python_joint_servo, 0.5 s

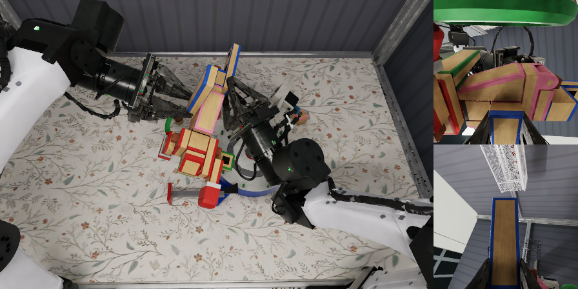R joints 42 90 38 73 9 94, 349 -31 307, 80 49 35, 23 29 -93, 31. L joints -18 102 102 -69 69 -103, 301 42 316, -16 -93 -33, 96 -23 17, 31. Camera 3 4 709, 49 -2 -87, -1 -100 2
right.servo_j([0.731, 1.579, 0.661, 1.272, 0.162, 1.634])
right.gripper.move(0.031)
left.servo_j([-0.310, 1.777, 1.787, -1.205, 1.212, -1.793])
left.gripper.move(0.031)

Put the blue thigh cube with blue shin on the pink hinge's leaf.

right.servo_j([0.738, 1.577, 0.659, 1.280, 0.175, 1.638])
right.gripper.move(0.000)
left.servo_j([-0.316, 1.777, 1.790, -1.211, 1.214, -1.803])
left.gripper.move(0.000)
